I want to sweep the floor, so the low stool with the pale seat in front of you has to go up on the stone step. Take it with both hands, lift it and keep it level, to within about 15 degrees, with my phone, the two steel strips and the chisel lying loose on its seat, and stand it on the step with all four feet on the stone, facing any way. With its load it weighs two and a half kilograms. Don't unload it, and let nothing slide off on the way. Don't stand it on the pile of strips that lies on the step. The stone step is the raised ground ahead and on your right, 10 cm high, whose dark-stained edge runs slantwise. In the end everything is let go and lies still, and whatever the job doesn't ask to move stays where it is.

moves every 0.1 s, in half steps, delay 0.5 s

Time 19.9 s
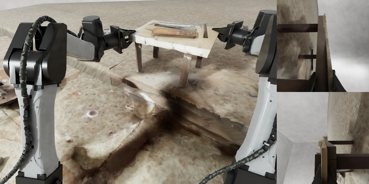C537 R577558432439500579499600499007 L496559432580497560498400498027

R497542506488500503494 L489550511482492504490
R497542506488500503494 L489550511482492504490
R497540506488500503521 L489548511482492504520
R497538506490500503521 L489548513482492504520
R500534504494500499536 L489540513486492505538
R506528503499502494520 L489538513486492505521
R512524501503502492531 L489534511488494503531
R512520501505502490521 L489528509490496503521
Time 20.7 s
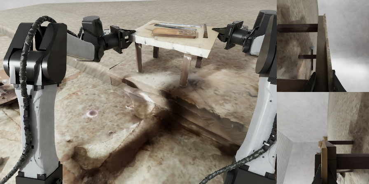C537 R577558432439500579498600498010 L496560432580497560498400498028

R519520494505502490538 L481530506488496503518
R525522488503502490527 L474534504486496505507
R541520469501502490515 L450534494484496505500
R554520454501502492500 L439532485484498505500
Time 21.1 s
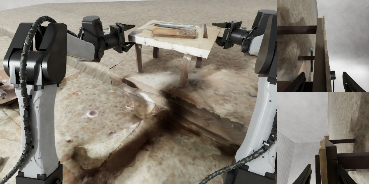C537 R576557432439500579495600496055 L496559432578496562498400496075

R554518452501502492500 L433530484484496505500
R546506452503500490500 L437518483486498503500
R532496455507498489500 L452516480488500503500
R524494456507496489500 L460520480486502503500
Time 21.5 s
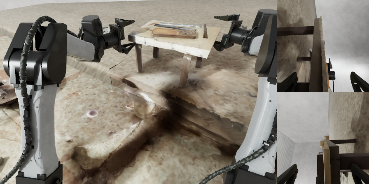C537 R577557432439499579496600498093 L496558432578494562498400494092

R524500460505498488500 L461524483486502503500
R523502466505498490500 L465526487484500503500
R519506469505498490500 L467528487484500503500
R514508475503498490500 L475528490484500503500
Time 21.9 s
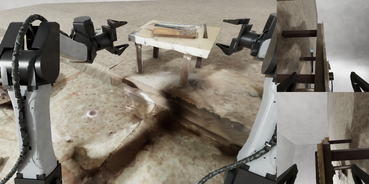C537 R585559427440500580494600495093 L487558431577495564498400494092

R514508475503498490500 L475528490484500503500
R514506473503500490500 L471526489484500503500
R519504471503500490500 L469526489484498503500
R516506473503500490500 L471526489484498503500
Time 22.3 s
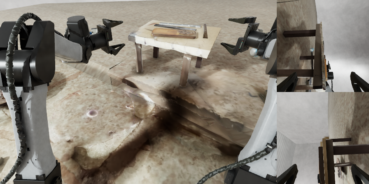C537 R588557423440500580495600497093 L483557429577495563498400494092

R514508479503500490500 L477528492484498503500
R510512483503500490500 L483530492484498503500
R505512484503500490500 L482532494484498503500
R507512485503500490500 L482532494484498503500
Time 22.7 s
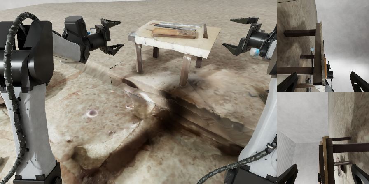C537 R589557422439500579495600497093 L482557428578495563498400494092

R507512485503500490500 L482528496484498503500
R507510487503500492500 L484526497486498501500
R505506492505500492500 L492524497486500501500
R500504496505500492500 L498522498488500501500
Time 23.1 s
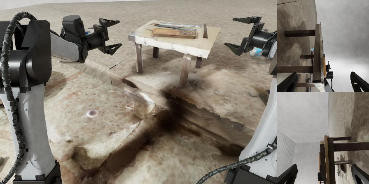C537 R590556421439499579495600497093 L481557428578495563498400494092

R498502500503500494500 L500516500492500501500
L500510500
hold
hold
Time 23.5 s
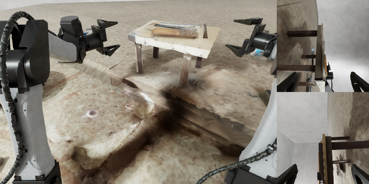C537 R591558419439501580497600497093 L479558427577497564499400497092

hold
hold
hold
hold
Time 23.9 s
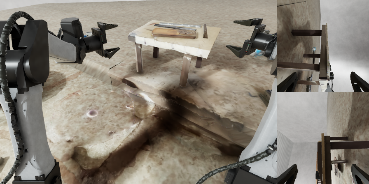C537 R591558419439501579499600498093 L479561427577500564499400501093

hold
hold
hold
hold
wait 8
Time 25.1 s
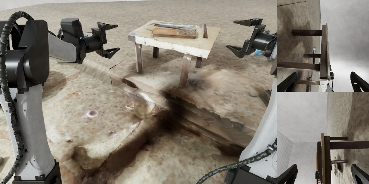C537 R591558419439501579499600498093 L479560427577500564499400501093

hold
hold
hold
hold
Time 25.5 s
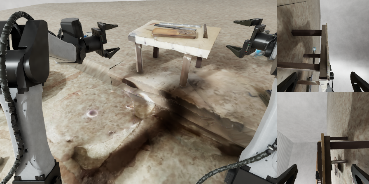C537 R591558419439501579499600497093 L479560427577500564499400501093

done
